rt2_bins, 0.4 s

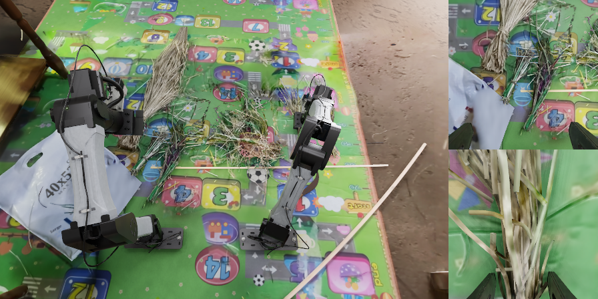R 473 -378 22, 29 -1 -96, -6 -100 -1, 52. L 277 247 319, 47 1 -88, 0 -100 -1, 92. Camera -117 -45 915, 47 0 -88, 1 -100 0

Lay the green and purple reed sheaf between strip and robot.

0 128 128 128 127 128 128 110 128 128 128 128 128 128 0
